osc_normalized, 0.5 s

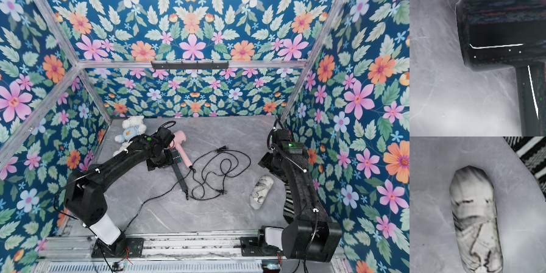R 249 -354 187, 19 -19 -96, -70 -71 0, 89. L 322 146 130, 25 4 -97, 28 -96 4, 71. Camera -109 -48 883, 62 -1 -78, -1 -100 1

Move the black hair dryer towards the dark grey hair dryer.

[0.000, 0.000, 0.000, 0.000, 0.000, 0.000, -0.88, 0.047, -0.249, -0.028, 0.009, 0.002, 0.095, -0.50]
